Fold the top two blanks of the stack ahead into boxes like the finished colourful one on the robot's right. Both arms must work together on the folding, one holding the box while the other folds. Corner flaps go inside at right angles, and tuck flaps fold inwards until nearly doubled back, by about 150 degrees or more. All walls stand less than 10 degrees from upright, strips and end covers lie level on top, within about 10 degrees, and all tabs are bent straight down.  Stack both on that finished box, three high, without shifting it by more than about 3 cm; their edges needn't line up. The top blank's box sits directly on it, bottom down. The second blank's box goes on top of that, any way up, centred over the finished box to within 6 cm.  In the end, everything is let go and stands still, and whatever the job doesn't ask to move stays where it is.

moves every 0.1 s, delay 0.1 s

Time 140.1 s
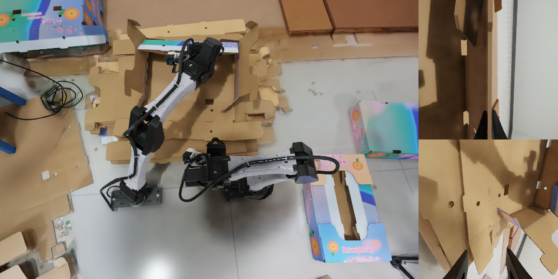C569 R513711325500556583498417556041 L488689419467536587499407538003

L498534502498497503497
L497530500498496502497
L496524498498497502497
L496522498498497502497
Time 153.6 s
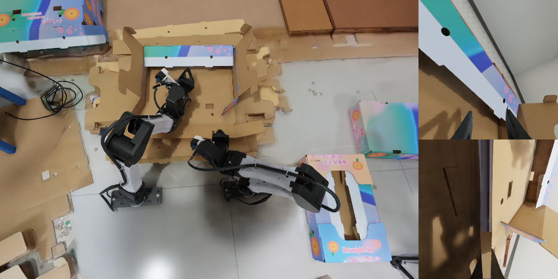C569 R519729345503549587498413549003 L483708404514506599554416497035

R497494505484500502498 L487476483504506537500
R496494506484500503498 L485476483504506537500
R495494506483500503498 L485477482504506537500
R495495505488500503498 L483477480504506537500
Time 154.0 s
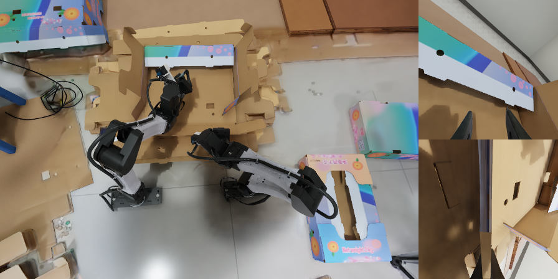C569 R520726346504563578498422563003 L481705400519513597580441493035

R495497503494500503498 L482477478504506537500
R496499502498500503498 L478476474504505537500
R496498502498501503498 L475476470504504537500
R497499502498501502498 L466474458503501531500
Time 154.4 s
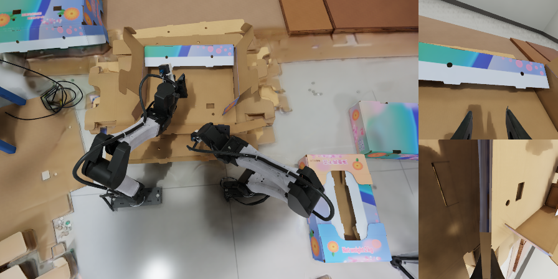C569 R520726346504568573498427568003 L477701393520523595596474486035

R496498502498500503498 L458474449503497526500
R497499501 L451473441504492516507
R497499501 L447475439504488508507
R497498501 L441481441502485500506
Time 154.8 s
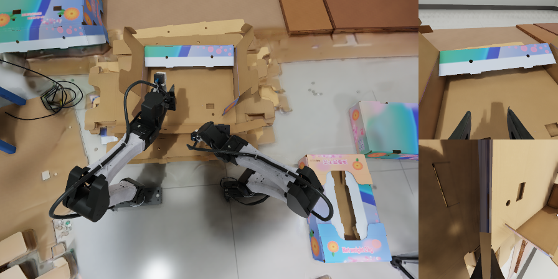C569 R520726346504569572498428569003 L466695376514528595599498486040

R497498501 L438484444501484494500
R497498501 L434489462501483484500
R498498501 L433494478500483475500
R498498501 L440503492498487469500
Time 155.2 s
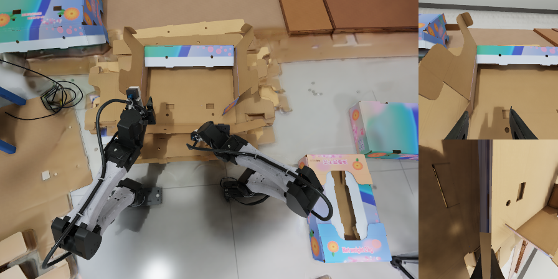C569 R520726346504570572498428570003 L444690360499528596600492504044

R498498501 L451509497498492465500
R498498501 L478507497499499474500
R498498501 L500506497500504483500
R498498500 L509504497500506491500
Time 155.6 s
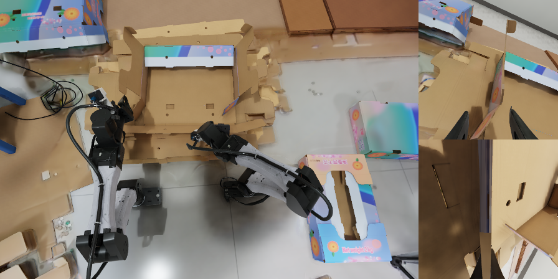C569 R520726346504570571498429570003 L427690359493529595592465518044

R499499500 L504504496500503495500
L501503496
L500504496
L499504497
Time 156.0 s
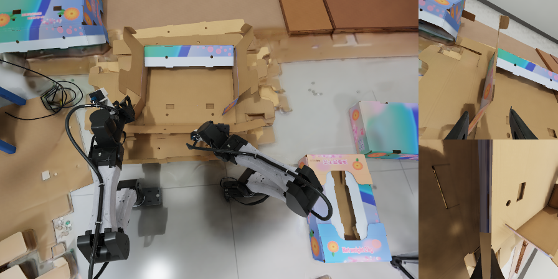C569 R519726347504570571498429570003 L429691359499530595591460514044

L498502497
L498499498
L499499499
hold
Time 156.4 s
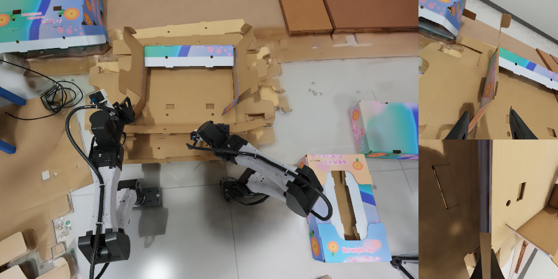C569 R519726347504570571498429570003 L429692358499530595590459514044

hold
L501497509498495491494
L503494519495491482494
L500490531497491483492
L496484539500493489495
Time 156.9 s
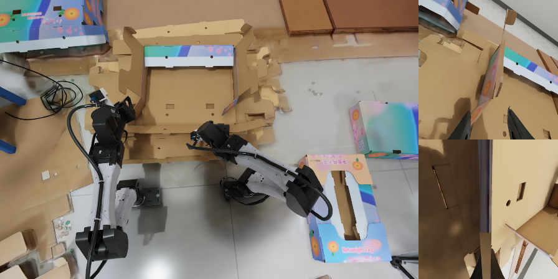C569 R519726347504570571498429570003 L429694361498535594585452520038

L496484527502494497486
L499481515503494503488
L501480507503494507482
L499481506502494508487
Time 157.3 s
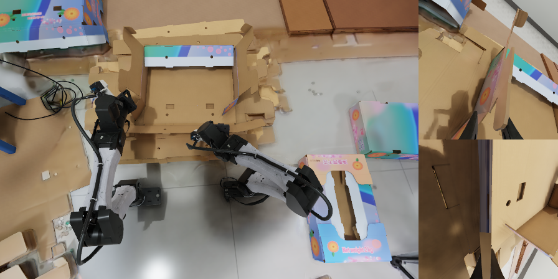C569 R519726347504570571498429570003 L429694368495539592582448526021

L497484505501493509482
L497485505501493510488
L497486505502495509500
L499486505502497505500
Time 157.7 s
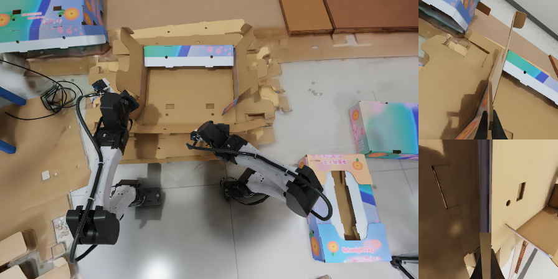C569 R519726347504570571498429570003 L429693368488539591584455531003

L492488505499492499500
L486489505496487494500
L483490506495483490498
L483491506495482488498
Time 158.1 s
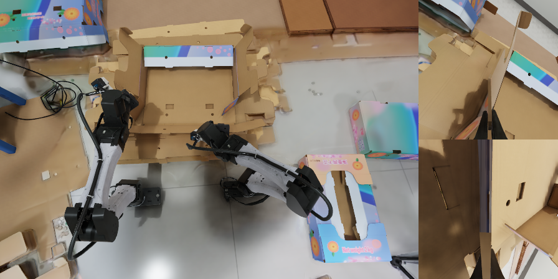C569 R519726346503570571499429570003 L427693369483544588580455539003

L488491506493480491498
L493489506492479494498
L495488505492477498498
L498488505492477500498
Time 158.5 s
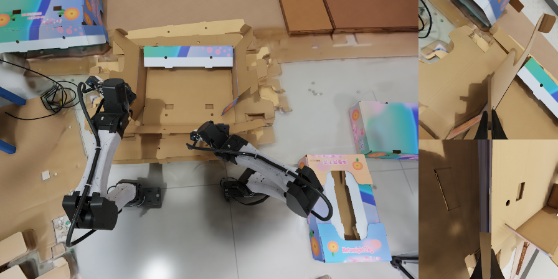C569 R519726346503570571499429570003 L424693369471558576566454560003

L498488505492477500498
R502500501 L498488506493477500498
R502500501 L499488507493477500498
R502500501 L499488507493477501498
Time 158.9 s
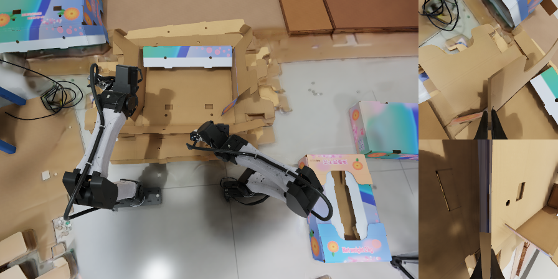C569 R519726346502570571499429571003 L424693369457569558549464579003

R502500501 L500488508493478501498
R503500501 L500488509494479501498
R503500501 L501489509494479502498
R503500501 L502490509494479502498
